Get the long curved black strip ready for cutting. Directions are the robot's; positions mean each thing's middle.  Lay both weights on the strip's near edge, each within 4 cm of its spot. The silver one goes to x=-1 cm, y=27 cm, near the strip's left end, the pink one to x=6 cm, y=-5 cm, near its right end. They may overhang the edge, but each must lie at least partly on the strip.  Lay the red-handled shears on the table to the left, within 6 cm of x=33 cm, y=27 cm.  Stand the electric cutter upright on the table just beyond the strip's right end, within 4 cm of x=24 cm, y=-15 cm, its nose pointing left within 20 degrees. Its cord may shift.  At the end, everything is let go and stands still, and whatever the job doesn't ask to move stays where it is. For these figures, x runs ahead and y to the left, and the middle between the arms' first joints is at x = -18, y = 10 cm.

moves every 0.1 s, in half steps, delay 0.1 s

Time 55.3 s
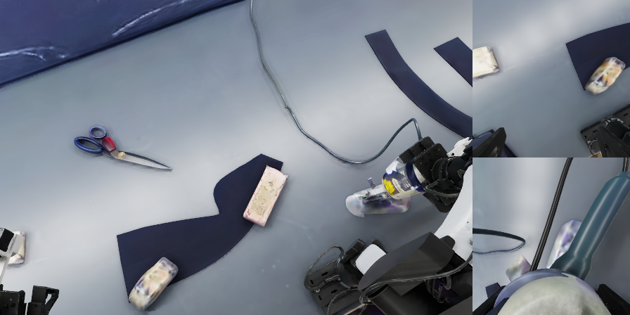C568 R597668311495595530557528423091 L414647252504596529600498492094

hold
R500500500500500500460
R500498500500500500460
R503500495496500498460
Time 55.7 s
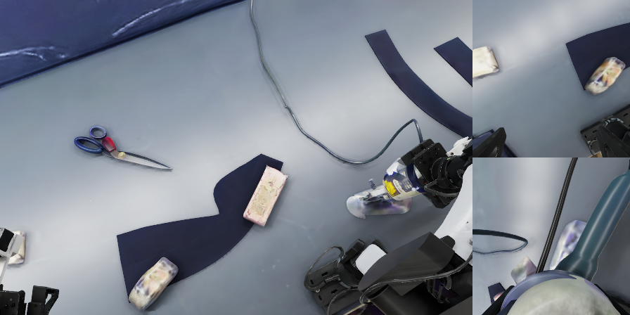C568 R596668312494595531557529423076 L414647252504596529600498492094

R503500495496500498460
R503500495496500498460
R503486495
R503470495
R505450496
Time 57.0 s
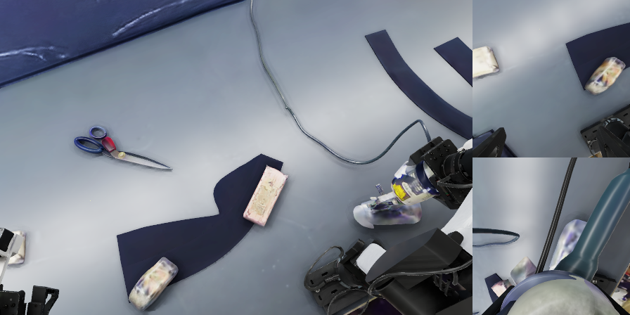C568 R597661307493598519556520419076 L414647252504596529600498492094

R504448531523498494490
R504450531523498494490
R503458529522498496490
R498472521517498498490
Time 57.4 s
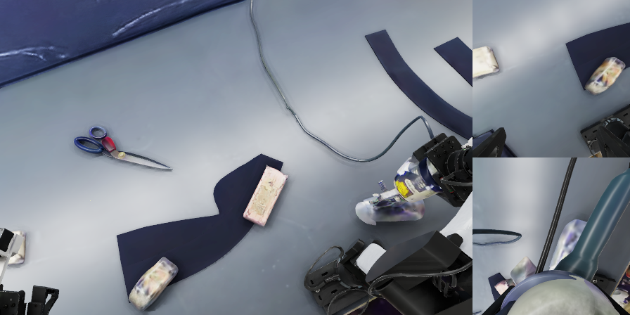C568 R597658308495597523556522420076 L414647252504596529600498492094

R497484514512498499490
R497490510507498499490
R503494506
R503496506
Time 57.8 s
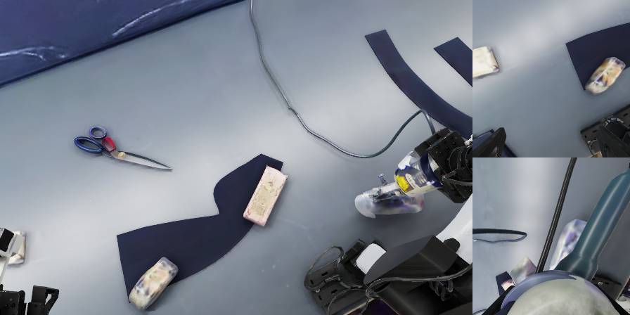C568 R597655310494596527556526421076 L414647252504596529600498492094

R504496505
R503498504
R503498504
R503498504
R503498504
R504498502
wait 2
R485500515
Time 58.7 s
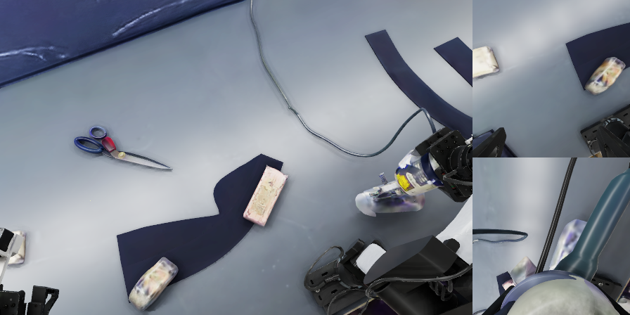C568 R597655311494596528557526422076 L414647252504596529600498492094

R469500529501498498490
R450500543501496498490
R439502551500498500490
R458506536
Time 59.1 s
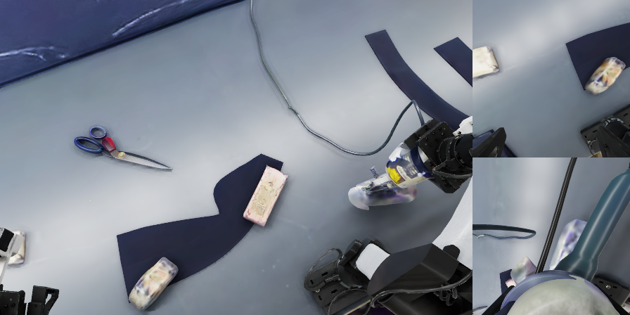C568 R591654316493595530562528426076 L414647252504596529600498492094

R462506537496508498490
R463508544496510495490
R475508539497510494490
R468508551497508496490
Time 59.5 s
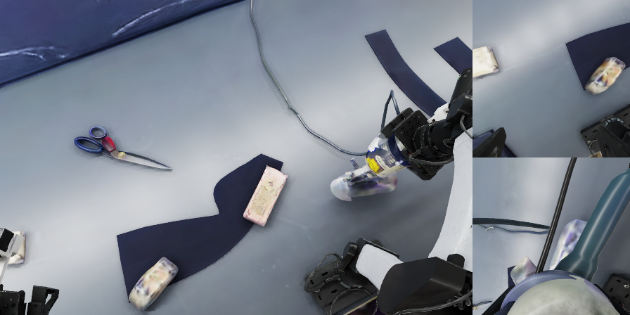C568 R581654321490595529564528429076 L414647252504596529600498492094

R466508559497508496490
R479508552497510494490
R468508560499506493490
R464506563502508492490
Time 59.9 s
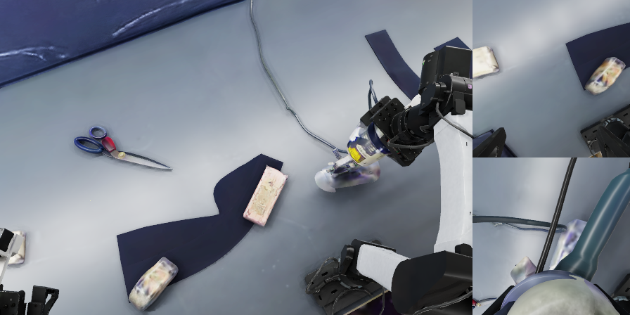C568 R572654328489596527566528430076 L414647252504596529600498492094

R476506553500508491490
R468506560502508492490
R467506566502508492490
R476506558503508490490
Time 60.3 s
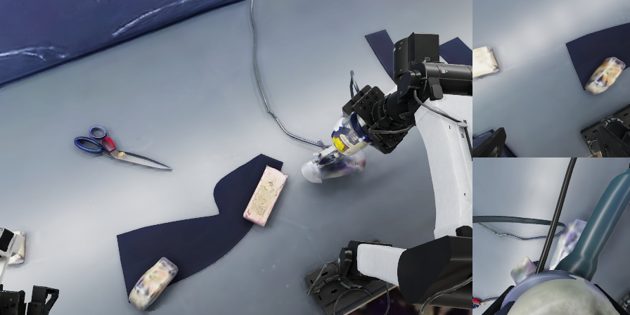C568 R565654334488596526567527431076 L414647252504596529600498492094

R464506563504506493490
R459504564506506492490
R469504554505506491490
R459506555505504491490
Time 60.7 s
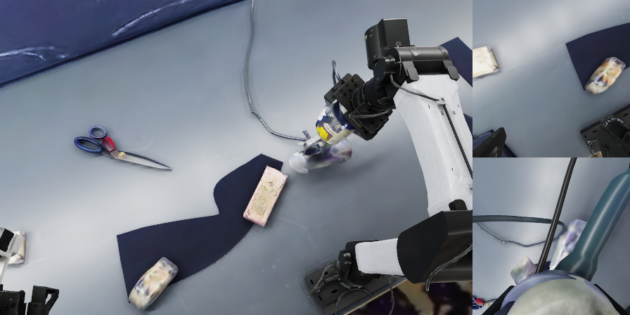C568 R556655341487596525569527433076 L414647252504596529600498492094

R454506557505506491490
R465506549506506489490
R456506549505506491490
R452506547505506491490
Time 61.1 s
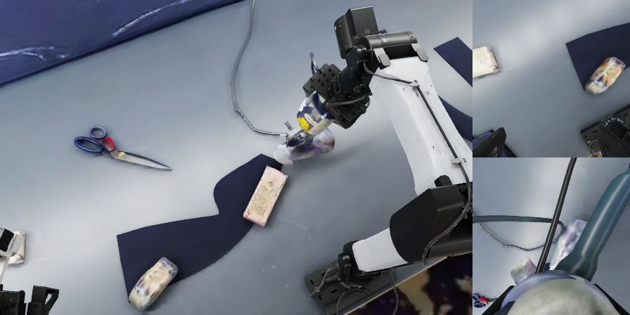C568 R547655347486596525571527435076 L414647252504596529600498492094

R466504543506508489490
R455506542507506490490
R449508541507506490490
R461506538507506488490
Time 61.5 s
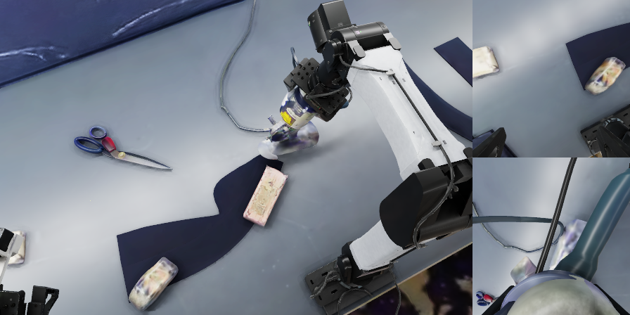C568 R537656351485596524573527437076 L414647252504596529600498492094

R453506541507504490490
R449506541507504490490
R462504537508506489490
R461512536508506489490
